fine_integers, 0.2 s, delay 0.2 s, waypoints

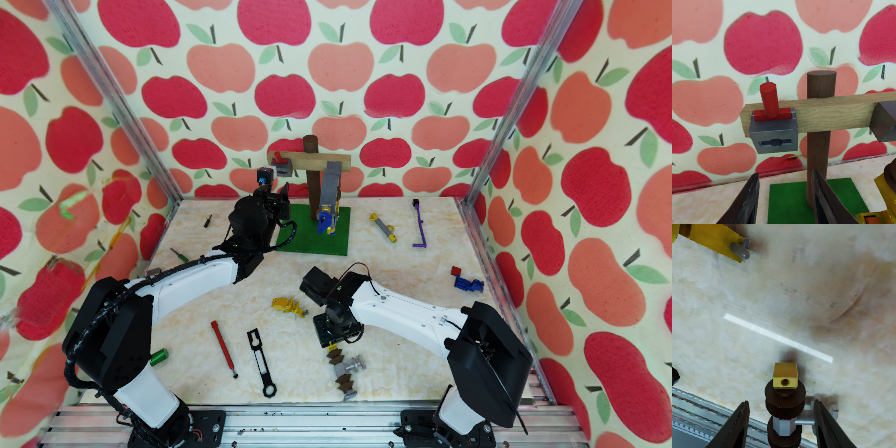R 180 -45 78, -1 15 -99, 36 -92 -14, 48. L 498 98 295, 99 -12 0, -12 -99 -8, 40. Camera -59 -56 798, 65 0 -76, 0 -100 0
18022,-4511,7818,-29434,-5513,-289,4826,49761,9784,29519,21873,-2226,21982,3991

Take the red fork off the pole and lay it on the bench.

17138,-5181,7242,-29603,-5607,273,4910,50406,10794,33136,20702,-799,22639,4000
